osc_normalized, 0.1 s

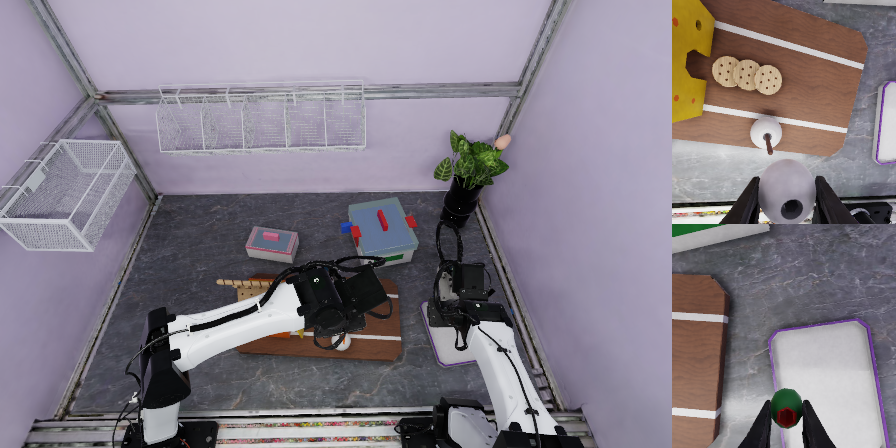R 253 -320 94, 48 2 -88, 0 -100 -2, 22. L 201 -80 164, 33 -15 -93, 12 -97 20, 37. Camera -118 -63 881, 64 -1 -77, -2 -100 -1

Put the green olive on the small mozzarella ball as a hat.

[-0.040, 0.076, 0.020, 0.011, -0.035, 0.105, 1.00, -0.009, 0.020, -0.032, 0.024, 0.014, 0.000, 1.00]
